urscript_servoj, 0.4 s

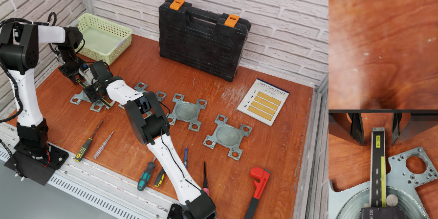R joints 56 153 128 -19 -8 -9, 317 292 20, 23 70 -68, 95 -31 0, 55. L joints 14 112 76 -53 1 -58, 342 388 15, -1 -1 -100, 95 -31 -1, 35. Camera -236 -295 882, 55 25 -80, 42 -91 0
servoj([0.9690, 2.6638, 2.2285, -0.3247, -0.1433, -0.1534]) # right
rq_move(101) # right
servoj([0.2390, 1.9561, 1.3197, -0.9336, 0.0136, -1.0178]) # left
rq_move(156) # left

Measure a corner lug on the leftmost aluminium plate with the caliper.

rq_move(99) # right
servoj([0.2397, 1.9469, 1.3204, -0.9337, 0.0140, -1.0120]) # left
rq_move(155) # left
